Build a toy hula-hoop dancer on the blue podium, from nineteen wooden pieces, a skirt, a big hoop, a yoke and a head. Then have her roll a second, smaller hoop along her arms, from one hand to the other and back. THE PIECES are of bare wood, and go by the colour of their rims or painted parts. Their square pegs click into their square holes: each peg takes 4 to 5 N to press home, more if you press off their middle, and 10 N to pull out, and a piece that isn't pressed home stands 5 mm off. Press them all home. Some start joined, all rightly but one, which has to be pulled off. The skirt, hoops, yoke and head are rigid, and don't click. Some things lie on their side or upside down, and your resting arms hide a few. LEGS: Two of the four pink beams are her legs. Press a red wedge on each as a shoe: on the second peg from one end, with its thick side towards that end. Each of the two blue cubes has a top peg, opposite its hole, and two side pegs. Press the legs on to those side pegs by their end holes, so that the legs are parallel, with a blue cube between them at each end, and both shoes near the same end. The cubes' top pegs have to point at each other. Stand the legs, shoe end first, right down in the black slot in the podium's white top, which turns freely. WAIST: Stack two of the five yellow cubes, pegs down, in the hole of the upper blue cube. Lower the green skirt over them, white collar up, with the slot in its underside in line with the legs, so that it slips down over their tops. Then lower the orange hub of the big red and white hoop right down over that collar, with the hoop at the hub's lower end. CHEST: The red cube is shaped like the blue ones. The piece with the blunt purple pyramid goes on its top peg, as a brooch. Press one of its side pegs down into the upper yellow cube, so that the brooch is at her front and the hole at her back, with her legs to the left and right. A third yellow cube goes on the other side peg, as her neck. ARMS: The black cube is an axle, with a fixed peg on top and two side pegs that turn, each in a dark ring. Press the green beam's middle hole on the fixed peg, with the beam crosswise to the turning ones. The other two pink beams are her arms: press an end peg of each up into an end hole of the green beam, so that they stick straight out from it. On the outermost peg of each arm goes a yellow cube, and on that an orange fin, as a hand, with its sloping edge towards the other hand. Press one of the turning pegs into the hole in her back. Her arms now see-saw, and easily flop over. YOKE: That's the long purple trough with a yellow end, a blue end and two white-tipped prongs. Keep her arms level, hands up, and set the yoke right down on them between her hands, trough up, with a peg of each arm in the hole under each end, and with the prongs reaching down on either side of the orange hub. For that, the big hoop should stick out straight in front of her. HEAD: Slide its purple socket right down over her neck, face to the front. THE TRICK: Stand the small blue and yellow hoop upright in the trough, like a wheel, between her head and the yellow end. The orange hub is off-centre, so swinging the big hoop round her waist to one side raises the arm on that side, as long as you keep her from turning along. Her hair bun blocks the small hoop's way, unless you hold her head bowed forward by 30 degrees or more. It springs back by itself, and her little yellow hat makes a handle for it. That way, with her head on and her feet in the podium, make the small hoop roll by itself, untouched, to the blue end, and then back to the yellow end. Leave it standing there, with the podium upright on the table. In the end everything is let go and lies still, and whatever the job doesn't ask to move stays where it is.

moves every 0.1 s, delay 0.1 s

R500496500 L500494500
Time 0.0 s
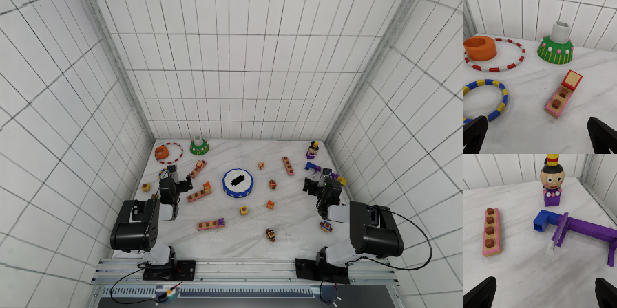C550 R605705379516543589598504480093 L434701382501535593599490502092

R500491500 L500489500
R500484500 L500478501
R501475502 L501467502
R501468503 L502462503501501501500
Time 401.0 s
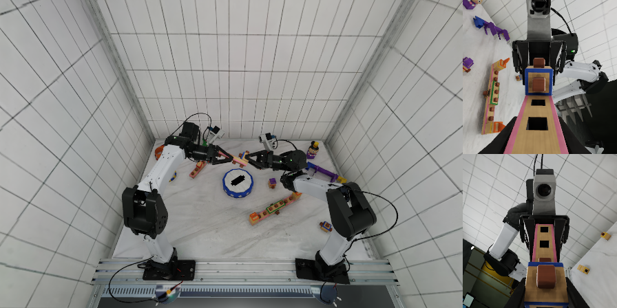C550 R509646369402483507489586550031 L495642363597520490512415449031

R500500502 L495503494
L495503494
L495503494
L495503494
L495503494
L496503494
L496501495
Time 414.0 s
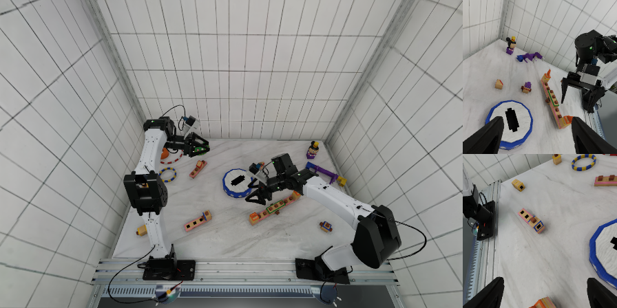C550 R515676347419558504527531591078 L471644380597525506515462409062

R552499491483526485500
R552498491484526486500
R551498491485526487500
R551496491486526488500
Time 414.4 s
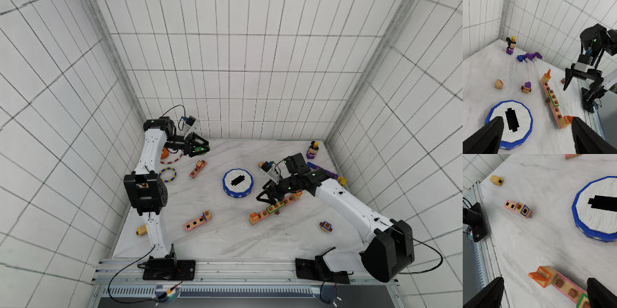C550 R528675346429569513551537578078 L471644380597525506515462409062

R551497490486525488500
R550498489486525488500
R550500487486525488500
R550502485486526489500
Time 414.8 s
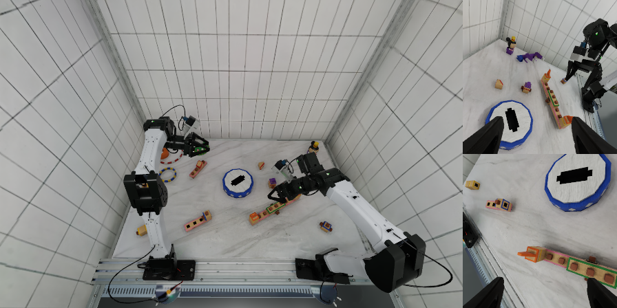C550 R542674345440578520571539559078 L471644380597525506515462409062

R550503484486526489500
R550504484486526489500
R549505483486525489500
R549507482486525489500
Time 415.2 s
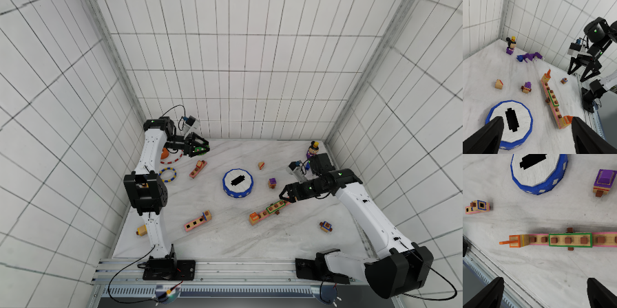C550 R556676343453585523586537536078 L471644380597525506515462409062

R548508481487525490500
R547508480487525490500
R547511479487525490500
R546514477487525490500
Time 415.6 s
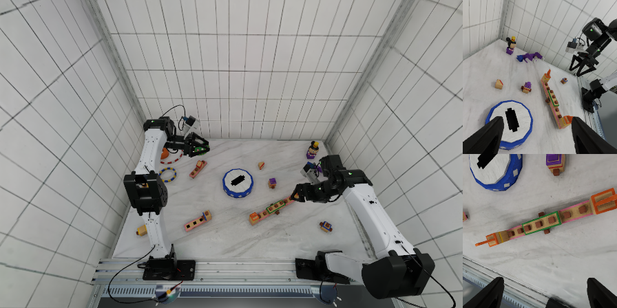C550 R570678341466591523594532510078 L471644380597525506515462409062

R546517476486525489500
R545521474485525490500
R545524474485525490500
R544526473485525490500
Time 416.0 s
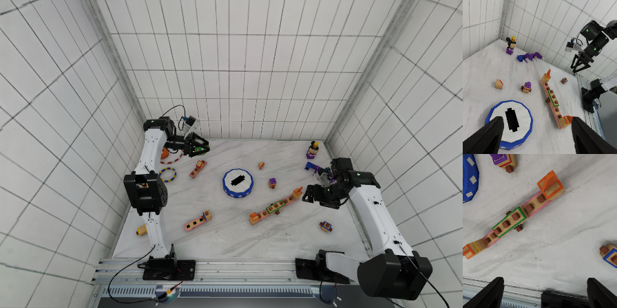C550 R583682338480596520596524484078 L471644380597525506515462409062

R542529473485524490500
R540530475485524490500
R530524479488518492500
R528526482490517493500
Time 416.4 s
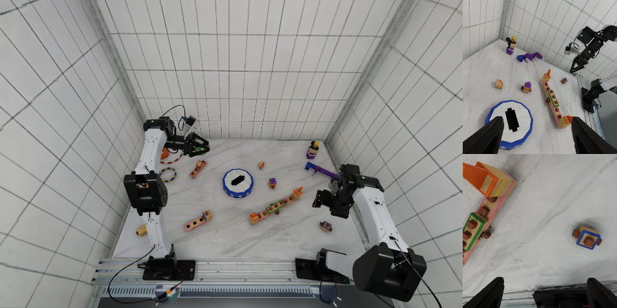C550 R594690332490599511591513461078 L471644380597525506515462409062

R529529482491517493500
R526528483491515493500
R522529484492513494500
R517527487494511494500
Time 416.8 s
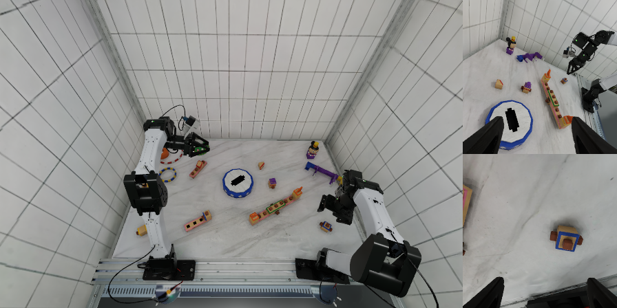C550 R602698329496600505585506448078 L471644380597525506515462409062

R515526487495510495500
R513522488495509496500
R511518490496507496500
R508516490496506497500
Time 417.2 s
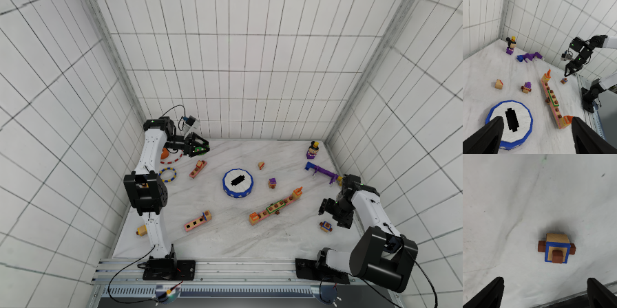C550 R605705328499600502582502442078 L471644380597525506515462409062

R506514489496505497500
R505513488496505498500
R505512487497505498500
R504510487496504498500
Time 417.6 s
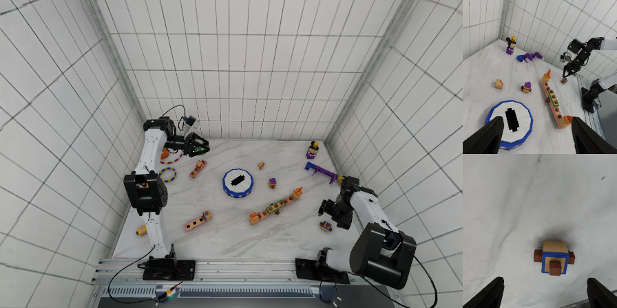C550 R606708328500600502581501441078 L471644380597525506515462409062

R503510487496504498500
R503510488496503498500
R502509487496503499500
R502506487496503499500
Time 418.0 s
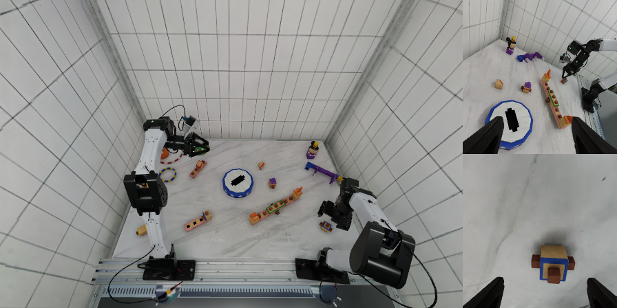C550 R607711328501600502580501440078 L471644380597525506515462409062

R502504487496503499500
R501504487496503499500
R501504486495503499500
R501504486495503499500
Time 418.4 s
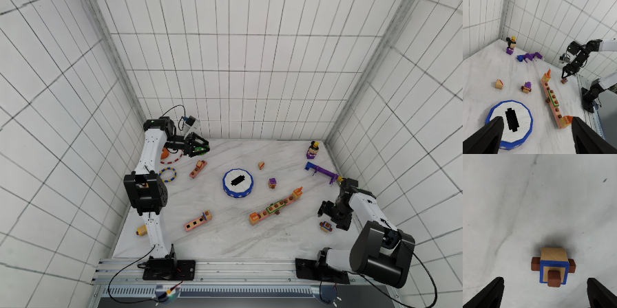C550 R607711329501600503580501440078 L471644380597525506515462409062

R501503486495503499500
R501503486495503499500
R501503486495503499500
R501503486495503499500
R501503486495503499500
R501503486495503499500
R501502487496503499500
R500501489497502500500
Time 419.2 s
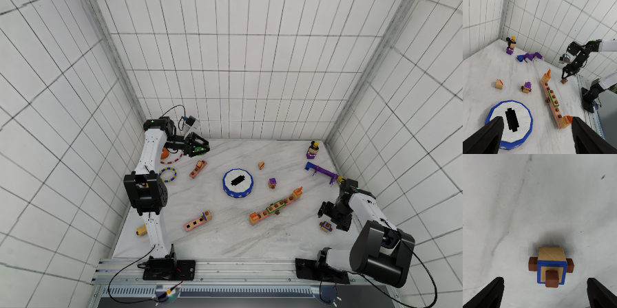C550 R607712327502600501580499440078 L471644380597525506515462409062

R500500493
R500499495
R499498496
R499498496
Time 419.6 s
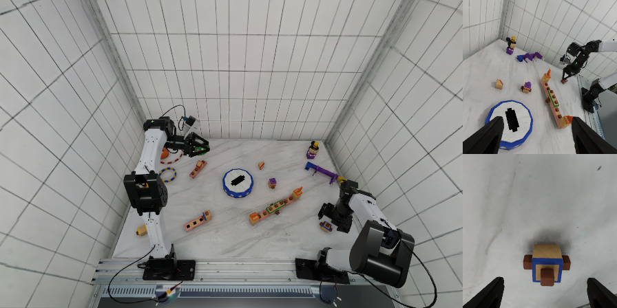C550 R607712326502600499579498439078 L471644380597525506515462409062

R499498496
R499498497
R499498497
R499498497
R499498497
R499498497
R499498497
R500499497
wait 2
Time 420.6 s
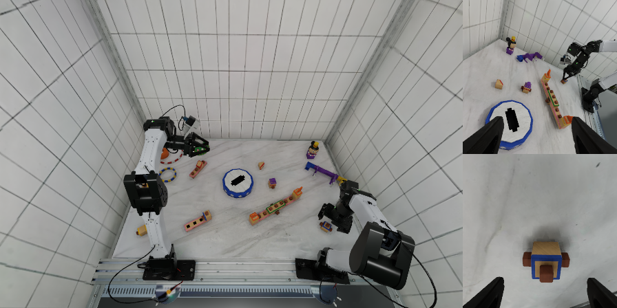C550 R607712325502600499579498439078 L471644380597525506515462409062

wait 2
R500507500
R500514500
R500513501
R502513505
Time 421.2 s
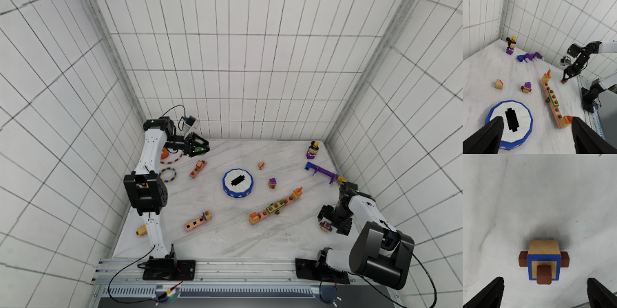C550 R606714323501600497579497438078 L471644380597525506515462409062

R503513507
R503514506
R502512506
R503510507
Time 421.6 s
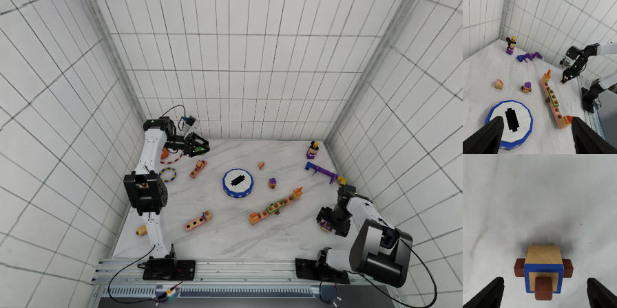C550 R606718323501600497579497438078 L471644380597525506515462409062

R503510507
R502511506
R502512505
R502509505
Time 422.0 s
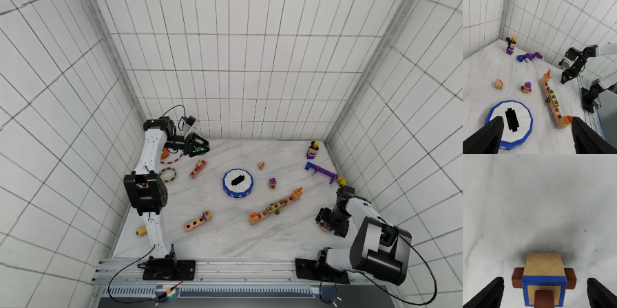C550 R606720324501600498579498438078 L471644380597525506515462409062

R502506505
R502503506
R502503505
R501502504
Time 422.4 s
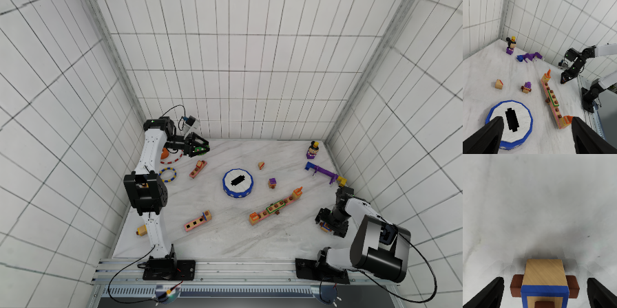C550 R607721324502600498579498438078 L471644380597525506515462409062

R501502503
R501502502
R501502502
R501502502
R500502502
R500502501
R500501501
R500501501
R501501502
R501501501
R500501502
R500501502500499500460
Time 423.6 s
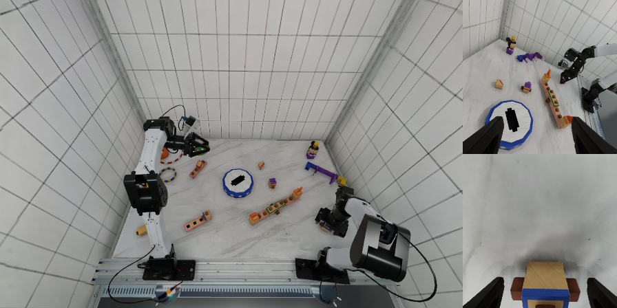C550 R607722324502600499579498438078 L471644380597525506515462409062

R499501502500499500460
R499501502500499500460
R499501502500499500460
R500501502500499500460
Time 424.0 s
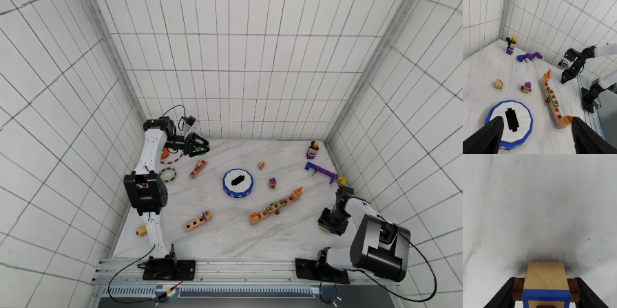C550 R607722324502600499579498438053 L471644380597525506515462409062

R500501502500499500460
R500501502
R500501502
R500501502
hold
R500501502
hold
R500501502
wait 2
R500494502 L507506496501503502493
R500487502 L515513491503506504493
R499478503 L522523486506509507500
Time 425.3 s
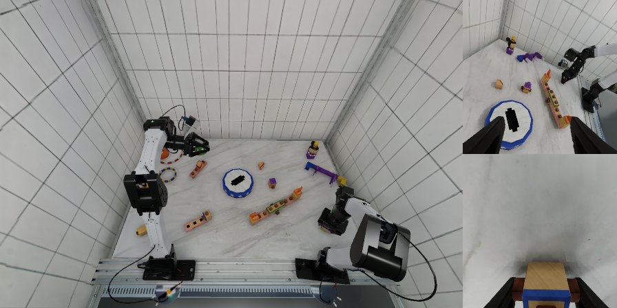C550 R607722324502600498579498438053 L472645380597525505515462409058

R497470504 L528531481508511510500
R496471502501500501490 L523526483510510509500
R491471502503500502490 L521524484513510510500
R486473501503501503490 L521525485515511510500
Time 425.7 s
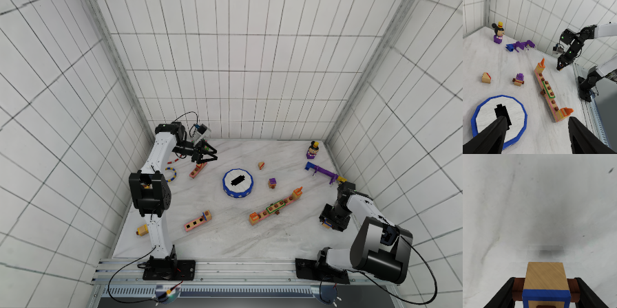C550 R607715327502600500579498439053 L480653375595531496508463407057

R482472503504500504490 L523529483515511510500
R476472509507500506490 L526532482515512510500
R470473512510501507490 L525533482516512510500
R466475514511501509490 L523530485516512510500
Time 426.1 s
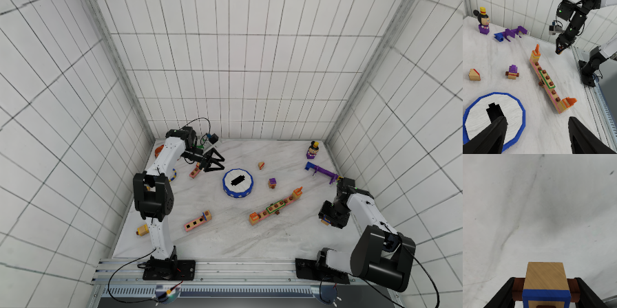C550 R603709329501600504580502441053 L488662368591540487499472404056

R462475516512501511490 L522529486516511509500
R460475519512501512490 L522528487515510508500
R460476519512501512490 L520527488514509507500
R458476521513501514490 L518522492513507506500
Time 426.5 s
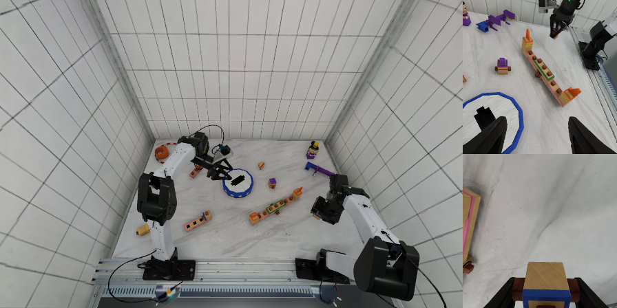C550 R592705333493599513582513444053 L495671362586548481489480403056

R457475522514501515490 L516519495511505504500
R458475524514500515490 L514516496509504503500
R456474525514499516490 L511511498507502502500
R455473526514499517490 L509507499506501502500
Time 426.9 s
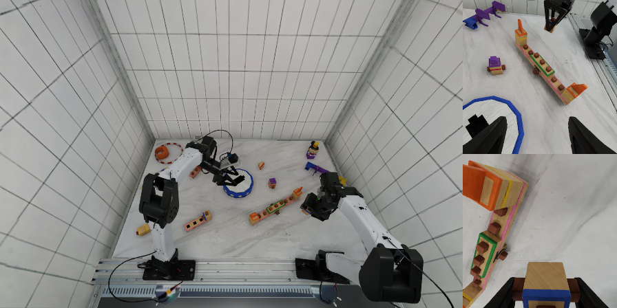C550 R580701337482596520581526447053 L501677359582553479484487402056

R456473526513498517490 L506505500504500501500
R455472525513497518490 L504503500503499501500
R453471526512496519490 L502502500
R453473524511496518490
